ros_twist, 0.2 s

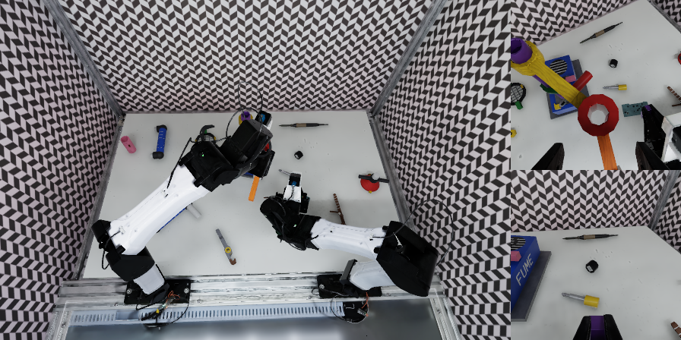R 298 -140 159, 92 -28 -25, -27 -96 11, 11. L 303 -14 340, 62 -35 -70, -49 -87 0, 60. Camera -92 19 943, 49 -3 -87, -3 -100 2

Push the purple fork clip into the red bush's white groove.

right_twist: {linear: {x: 0.029, y: 0.003, z: 0.022}, angular: {x: 0.70, y: -0.22, z: -0.11}}
right_gripper: {position: 0.000}
left_twist: {linear: {x: 0.000, y: 0.000, z: 0.000}, angular: {x: 0.00, y: 0.00, z: 0.00}}
left_gripper: {position: 0.060}
